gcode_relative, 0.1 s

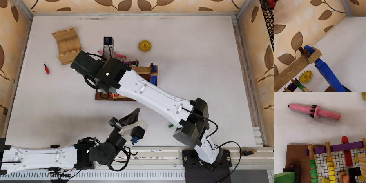R 328 83 219, 64 4 -77, 0 -100 -5, 10. L 154 -16 228, 83 -56 -6, -51 -70 -50, 0. Camera 7 -18 856, 33 0 -94, 0 -100 0

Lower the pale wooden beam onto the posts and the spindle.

T1 G91 G1 X-0.8 Y-0.8 Z4.2 A0.1 B-0.3 C0.6 S0.0
